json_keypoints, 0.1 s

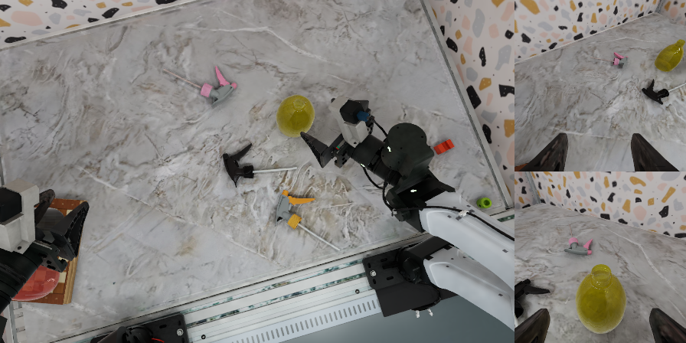R 334 -182 127, 81 50 -31, 52 -85 0, 92. L 278 279 251, 70 -49 -52, -57 -82 1, 56. Camera 155 0 764, 17 -4 -98, -27 -96 0
{"right": {"points": [236.7, -241.2, 164.3, 304.5, -133.8, 126.7, 363.1, -229.3, 126.9]}, "left": {"points": [193.9, 337.4, 313.3, 256.1, 247.4, 251.0, 299.5, 310.2, 250.4]}}

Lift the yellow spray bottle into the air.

{"right": {"points": [251.6, -232.4, 157.9, 319.2, -125.0, 120.1, 377.9, -220.4, 120.0]}, "left": {"points": [193.8, 336.3, 317.0, 255.4, 245.0, 256.0, 299.7, 307.4, 255.3]}}
